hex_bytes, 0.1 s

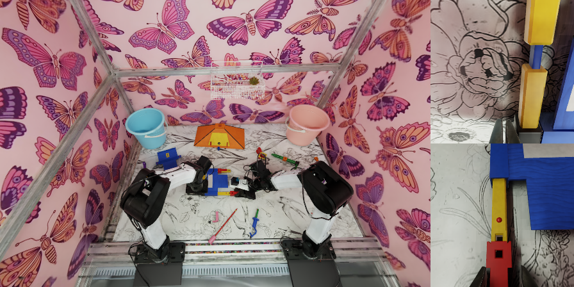R 92 859 373, -70 71 0, 1 1 100, 28. L -99 854 374, 0 100 7, 100 0 -1, 2. Camera 872, -1 78 63, 100 2 0

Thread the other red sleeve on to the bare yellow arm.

800800800800800800B587FC7FE800800800800F8F
